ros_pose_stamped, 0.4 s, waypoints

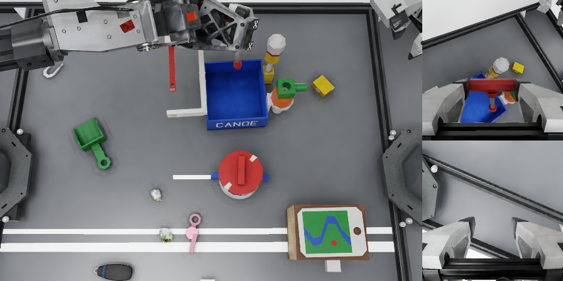R 231 -383 158, -16 -2 -99, 92 35 -15, 45. L 201 -45 292, 50 -52 -69, -50 -83 26, 54. Camera -158 -16 821, 29 1 -96, 0 -100 -1
right_pose: {position: {x: 0.2310, y: -0.3826, z: 0.1578}, orientation: {x: -0.566, y: -0.821, z: 0.054, w: 0.059}}
right_gripper: {position: 0.0448}
left_pose: {position: {x: 0.2015, y: -0.0454, z: 0.2919}, orientation: {x: 0.898, y: -0.199, z: 0.327, w: 0.219}}
left_gripper: {position: 0.0538}

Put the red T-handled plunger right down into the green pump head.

right_pose: {position: {x: 0.2348, y: -0.3799, z: 0.1619}, orientation: {x: -0.565, y: -0.822, z: 0.046, w: 0.051}}
right_gripper: {position: 0.0458}
left_pose: {position: {x: 0.1547, y: -0.1329, z: 0.3013}, orientation: {x: 0.789, y: -0.373, z: 0.435, w: 0.224}}
left_gripper: {position: 0.0130}
